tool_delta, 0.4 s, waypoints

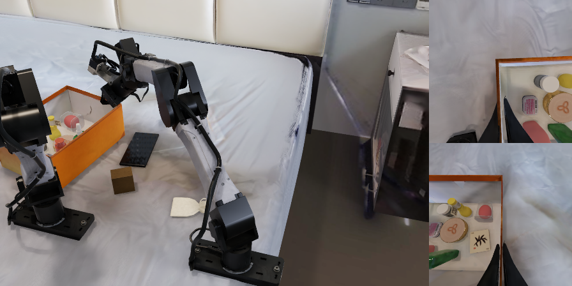R -337 676 1130, -68 64 35, 45 0 89, 4. L -541 696 916, -41 89 20, 45 0 89, 4. Camera 787, 0 60 80, 100 1 0

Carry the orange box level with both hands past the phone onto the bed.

R495498509501495500496 L492496511502493499496
